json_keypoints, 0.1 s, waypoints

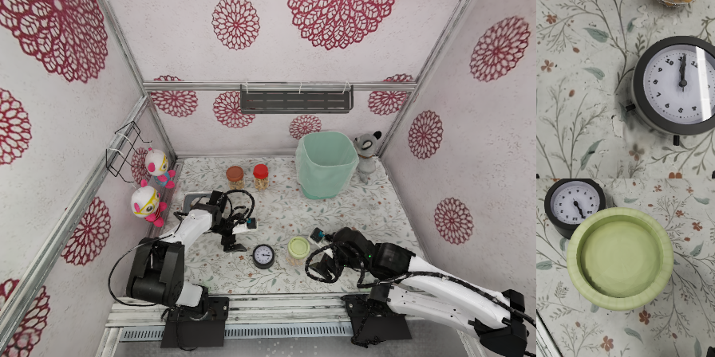R 130 -106 162, 35 51 -78, 82 -57 0, 93. L 229 156 90, 0 -60 -80, -100 1 -1, 93. Camera -137 76 901, 63 -2 -78, -2 -100 1
{"right": {"points": [87.9, -167.0, 256.3, 83.8, -73.5, 162.2, 177.2, -137.5, 162.6]}, "left": {"points": [229.0, 227.2, 186.1, 173.0, 156.6, 88.9, 285.6, 154.9, 90.5]}}

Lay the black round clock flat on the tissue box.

{"right": {"points": [87.9, -167.0, 255.1, 84.3, -72.6, 161.8, 177.8, -137.0, 162.1]}, "left": {"points": [213.7, 221.6, 191.4, 149.9, 152.2, 97.9, 262.8, 140.3, 98.6]}}
